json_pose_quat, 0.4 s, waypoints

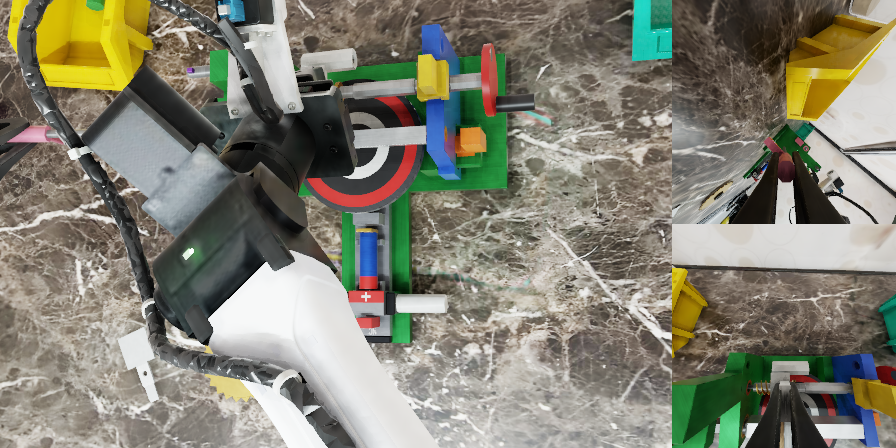R 450 24 133, 67 3 -74, 5 -100 0, 10. L 425 340 91, 50 -64 -59, 69 -12 71, 15. Camera 299 -189 692, 7 32 -95, 3 -95 -32
{"right": {"position": [0.450, 0.024, 0.133], "rotation": [0.007, -0.934, -0.022, -0.357], "gripper": 0.010}, "left": {"position": [0.425, 0.340, 0.091], "rotation": [0.453, 0.746, 0.486, 0.037], "gripper": 0.015}}

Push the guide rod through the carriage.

{"right": {"position": [0.454, 0.026, 0.135], "rotation": [0.007, -0.930, -0.016, -0.367], "gripper": 0.000}, "left": {"position": [0.469, 0.316, 0.110], "rotation": [0.502, 0.702, 0.505, 0.007], "gripper": 0.000}}
